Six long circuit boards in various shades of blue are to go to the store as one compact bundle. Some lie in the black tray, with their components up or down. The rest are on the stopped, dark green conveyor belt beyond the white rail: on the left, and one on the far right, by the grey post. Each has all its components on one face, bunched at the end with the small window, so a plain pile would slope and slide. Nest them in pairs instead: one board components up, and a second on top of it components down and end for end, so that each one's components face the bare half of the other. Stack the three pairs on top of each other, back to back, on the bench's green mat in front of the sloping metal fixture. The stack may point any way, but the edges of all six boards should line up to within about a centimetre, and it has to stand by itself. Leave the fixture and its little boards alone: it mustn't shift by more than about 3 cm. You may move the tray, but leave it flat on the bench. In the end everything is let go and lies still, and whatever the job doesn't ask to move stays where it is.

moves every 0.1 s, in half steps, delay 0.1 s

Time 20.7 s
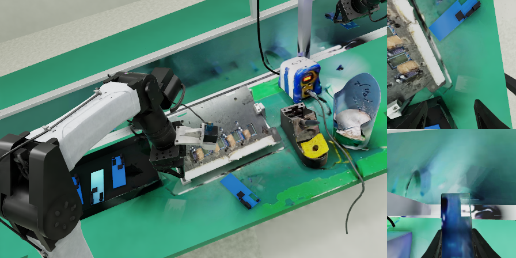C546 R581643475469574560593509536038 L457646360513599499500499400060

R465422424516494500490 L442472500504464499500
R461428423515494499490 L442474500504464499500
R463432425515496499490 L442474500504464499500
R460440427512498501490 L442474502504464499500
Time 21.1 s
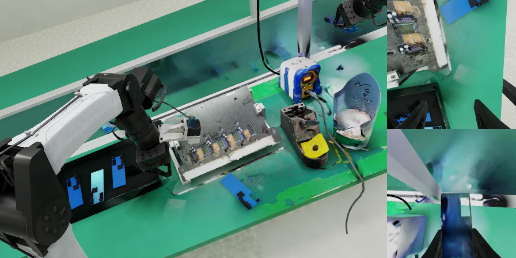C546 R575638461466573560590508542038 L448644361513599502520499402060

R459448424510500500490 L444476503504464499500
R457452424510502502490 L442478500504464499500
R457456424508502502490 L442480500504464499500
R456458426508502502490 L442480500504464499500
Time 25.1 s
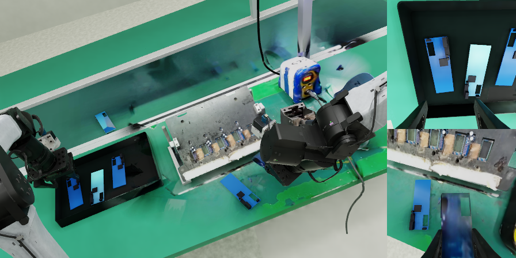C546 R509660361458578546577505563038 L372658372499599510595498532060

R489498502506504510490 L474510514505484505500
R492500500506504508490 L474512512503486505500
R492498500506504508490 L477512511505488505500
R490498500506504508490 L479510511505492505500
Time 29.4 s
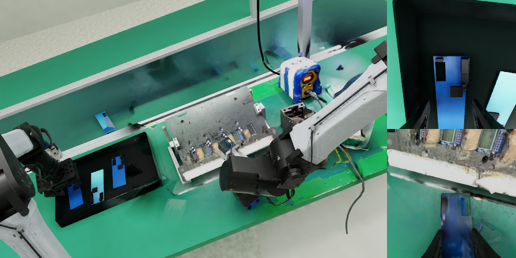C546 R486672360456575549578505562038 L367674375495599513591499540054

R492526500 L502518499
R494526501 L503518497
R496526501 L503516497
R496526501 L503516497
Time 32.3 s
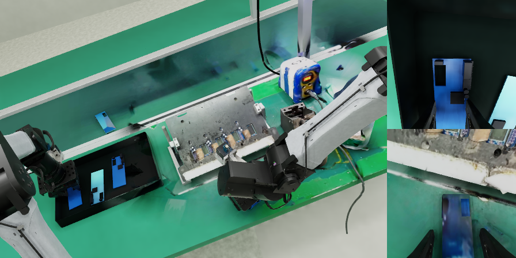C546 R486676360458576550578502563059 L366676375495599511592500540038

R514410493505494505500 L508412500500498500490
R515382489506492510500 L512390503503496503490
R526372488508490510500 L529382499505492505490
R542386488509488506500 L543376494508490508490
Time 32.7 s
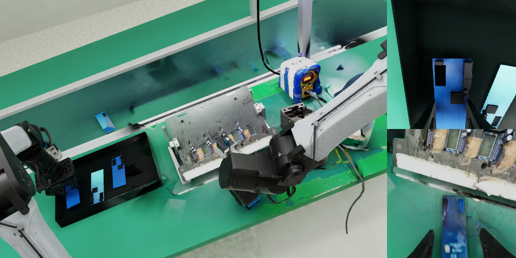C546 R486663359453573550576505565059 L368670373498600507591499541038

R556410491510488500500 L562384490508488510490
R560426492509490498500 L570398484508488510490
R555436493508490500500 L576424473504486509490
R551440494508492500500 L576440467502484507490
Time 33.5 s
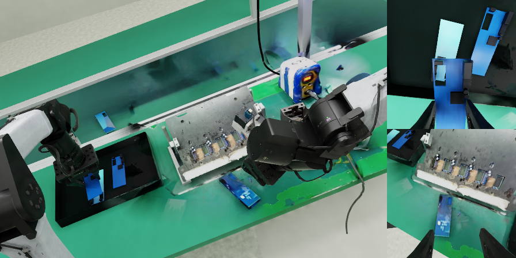C546 R499645357447569550570503571059 L395657368495600505589503545038

R549452493506494501500 L572458474508482510490
R551454494506494501500 L572460476508482508490
R552454496506494501500 L572462474510482509490
R552456496506494501500 L570462474510480509490
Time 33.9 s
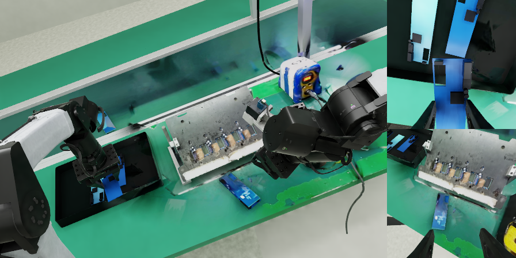C546 R504638357445567550569502573059 L409657364493600504588505547038

R554458499504494501500 L570462474510480509490
R554460499504494501500 L570462476510480509490
R555464501504494501500 L570464476509482506490
R556466499506492501500 L570464474509482506490
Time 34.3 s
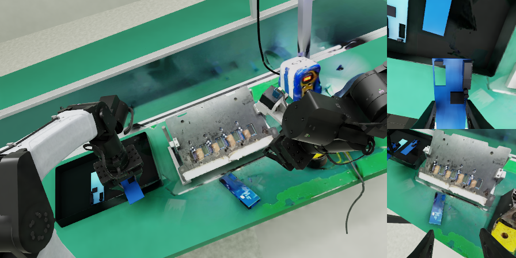C546 R511632357442565550567503574059 L423656360491600503586507550038

R555468501506494499500 L568464473509482506490
R555468503506494499500 L568464473509482506490
R554470505504494501500 L568464473509482506490
R558474508504494501500 L569464478511482507490
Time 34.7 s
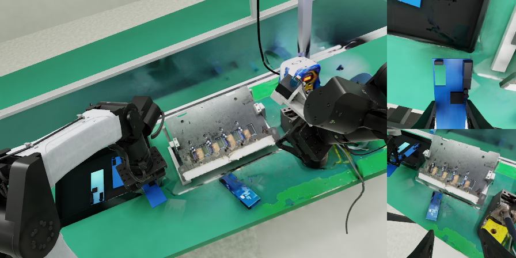C546 R516628357440563549565502576059 L436656355489599502585508552038

R559476510504494501500 L571464480511482507490
R558478514504494501500 L572466485509482504490
R558482516504494499500 L571470486509482504490
R555486518502494499500 L571474486507484504490
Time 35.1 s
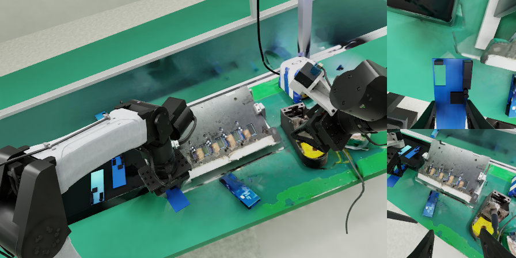C546 R525623359437560550563501578059 L451656351488599502584509554038

R555490520502494499500 L573480489507484504490
R552496517500492498500 L568484492507486504490
R541500510499492498500 L546482497507486504490
R535502509498492500500 L534484502508488502490
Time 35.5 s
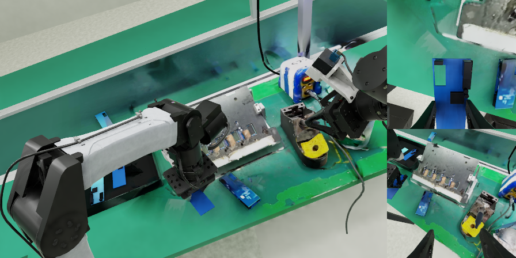C546 R532621363437559550563500578059 L464658348486599502582511556038

R534502506498492500500 L528484505508488502490
R533504508498492500500 L527486507508490502490
R524500502498494500500 L519482507508492502490
R522502503498494500500 L518480509508494500490
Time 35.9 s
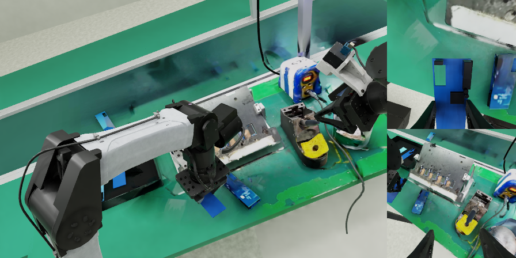C546 R536621365436558550562500579059 L468660347484599501580512558038

R520506503498492500500 L516480512510494500490
R523506506498494500500 L517480514511494498490
R522502503498494501500 L517482514509496498490
R518502500498492501500 L517482516511496498490
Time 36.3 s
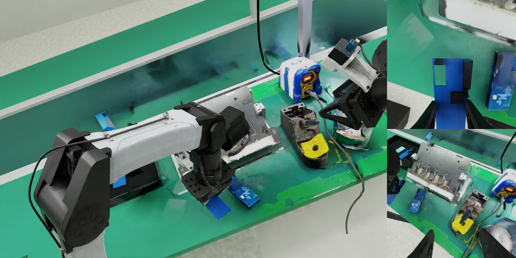C546 R538621367436558550561499579059 L470662347484599500579513559038

R520506503498492501500 L518482519511496498490
R516506500498494501500 L517478516511498498490
R511504497498494501500 L513476515511498498490
R507502496498494501500 L511474515511498497490
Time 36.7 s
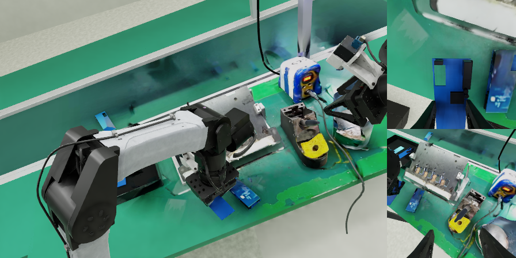C546 R541621368436558550561499579059 L471664348483599500579513559038

R507502496498494501500 L508474516511496498490
R507502496497496503500 L507474514511498498490
R506502493497496503500 L505472514509498498490
R504502493497496503500 L505472514509498498490
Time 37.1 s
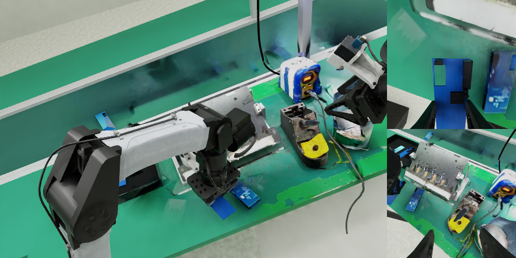C546 R541621368436558550560499580059 L472664348484599500579513560038

R503500495497496503500 L505470514509498498490
R503500495497496503500 L505470514509498498490
R501498494 L502474511508498500490
L495480503506498501490
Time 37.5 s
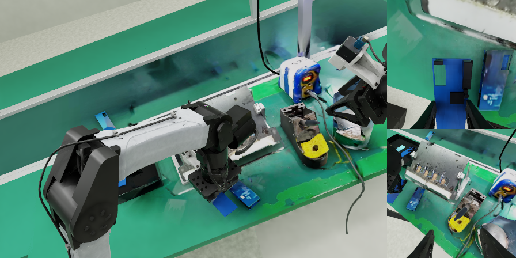C546 R542622368435558549559500580060 L473662349485599502579510560038

L494486499
L494486499
L498488500
L500490500
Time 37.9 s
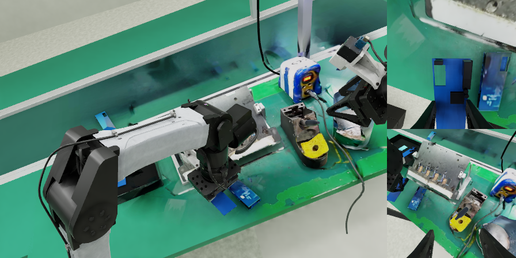C546 R541622367434558548559501581060 L472661350484599503579511561038

L500494500
hold
hold
hold
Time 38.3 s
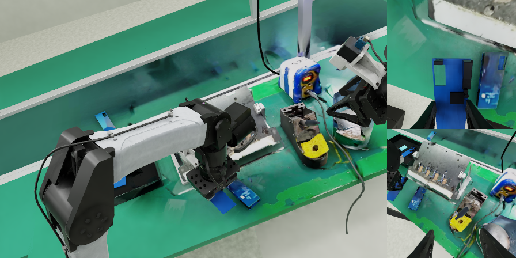C546 R541622367434558547559501581060 L472660350484599504579510561038

L511504507
L519508513
L533514525
L538528528495500503490
L544544531492500506490
L542550529490500508490
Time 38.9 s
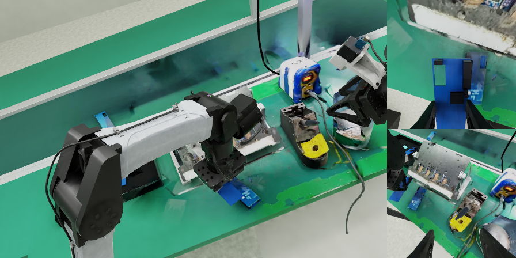C546 R541621367434558547559501581060 L479660355486599507579507561038

L530542520490500508490
L522542512492500506490
L515540506492500506490
L515544506492500506490
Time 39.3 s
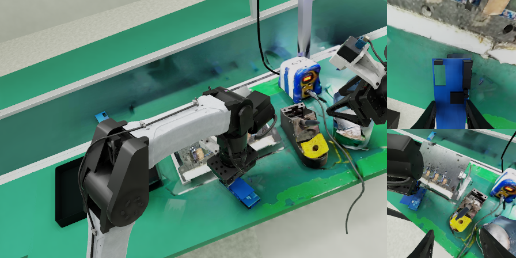C546 R541621367434558547559501581060 L484663359485599506579508561038

L511540505492500506490
L506542501492500506490
L502540499493500504490
L502542499493500504490
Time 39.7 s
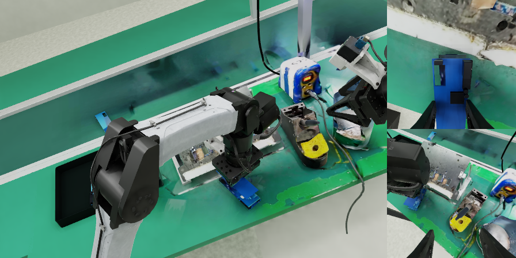C546 R541621367434558547559501581060 L486665360485599505579509560038

L502540499493500504490
L502542499493500504490
L504542499
L504540499
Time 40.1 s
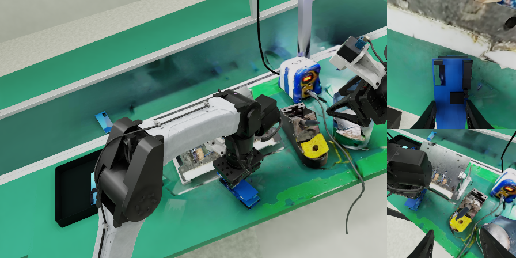C546 R541621367434558547559501581060 L486668360483598503579512560038

L504538501
L504536501
L504534501
L502534499
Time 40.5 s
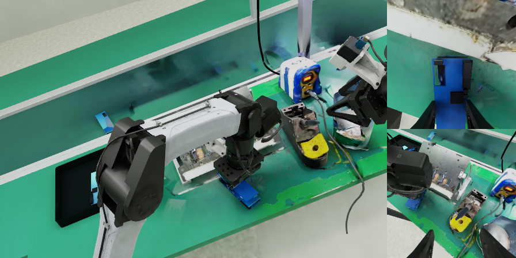C546 R541621367434558547559501581060 L486668360483598503579511560038

L502534499
L502534499
L502530499
L502518499
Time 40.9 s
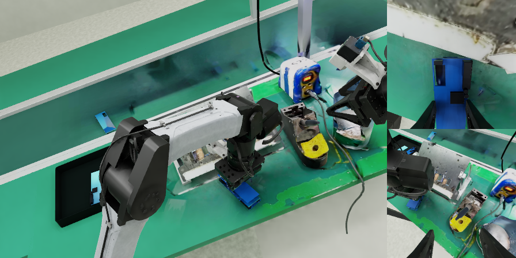C546 R541621367434558548559501581060 L486672360482598502579513560038

L500506498
hold
hold
hold
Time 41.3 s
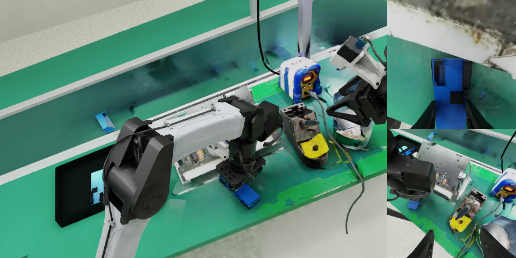C546 R541621367434558548559501581060 L486673360482598502579513560038

hold
hold
L499498498500500500523
L499498498500500500523
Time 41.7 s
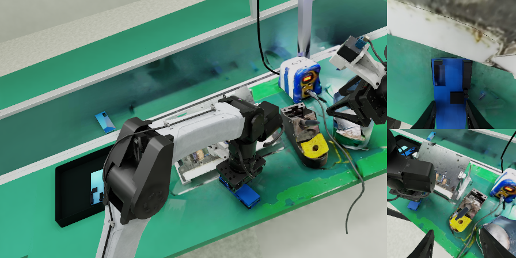C546 R541621367434558548559501581060 L486673360482598501579513560043

L499498498500500500517
L500496500
L502496500
L501496502
L502484500
L501472502
L502454500
L501434502
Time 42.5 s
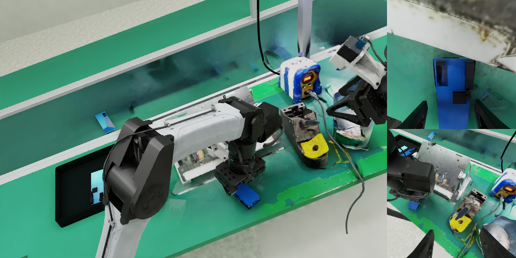C546 R541621367434558548559501581060 L486672360482598501579514560060

L489416502
L475402500
L455402499502502499500
L438408501
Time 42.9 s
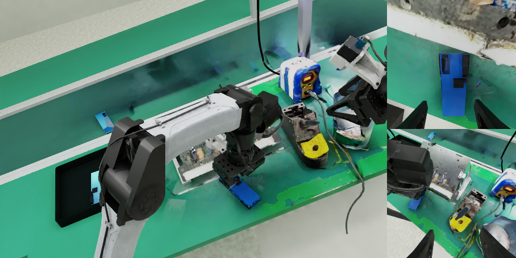C546 R541621367434558548559501581060 L485662360483599502579512560060

L420426505
L409446503
L405464502499506506500
L406472504501508504500
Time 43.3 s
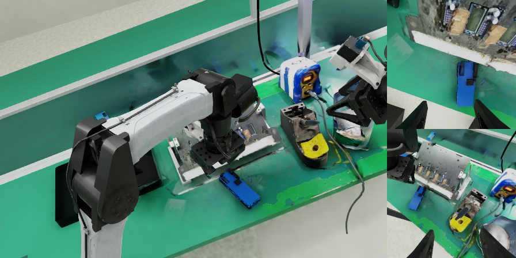C546 R541621367434558548559501581060 L473652361484599502579511561060

L407474508505510503500
L412474516510510502500
L414476522514512501500
L414480524514514501500
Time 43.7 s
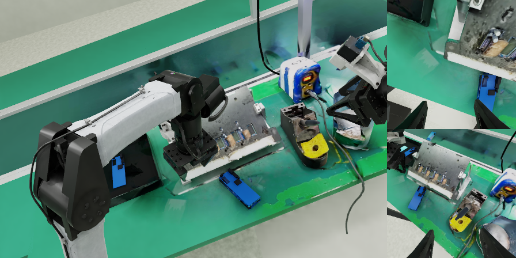C546 R541621367434558548559501581060 L460650360484599502579512560060

L413484526516516502500
L413486528518516502500
L414486531519518505500
L416486533519520505500
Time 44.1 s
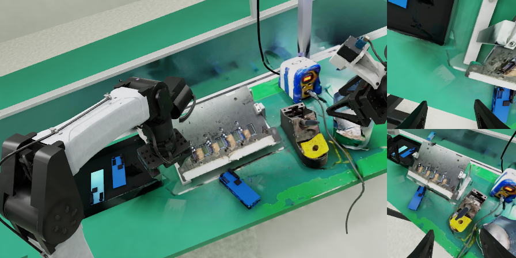C546 R541621367434558548559501581060 L444649362484598507582510556060

L415488537521520505500
L415490537524522504500
L414492539523524506500
L416492541525524506500
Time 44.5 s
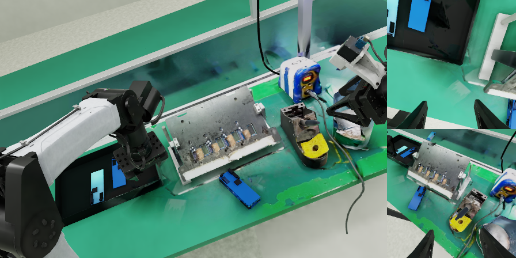C546 R541621367434558548559501581060 L430649364484598514586506551060

L418494548527526507500
L418496550529526507500
L419500552530528505500
L422502557532530506500
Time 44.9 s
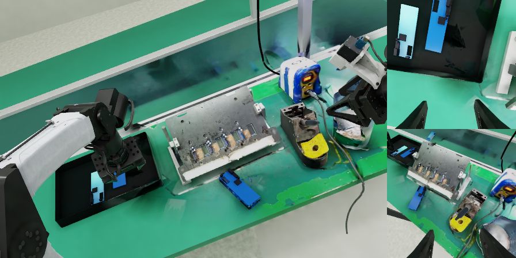C546 R541621367434558548559501581060 L416651366484596522590505544060

L431508563532532504500
L441510566534532504500
L463502561530526503500
L473504559528524505500
